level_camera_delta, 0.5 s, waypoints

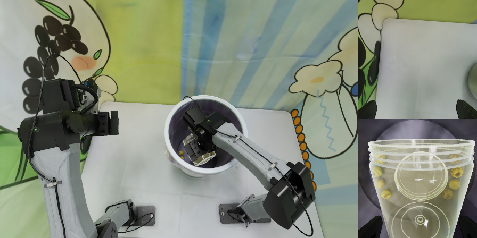R 100 708 221, 2 100 2, 89 -3 45, 92. L -239 509 251, -1 87 49, 100 0 2, 92. Camera 820, 0 89 46, 100 0 0

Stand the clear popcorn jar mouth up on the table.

R501510499499501502500
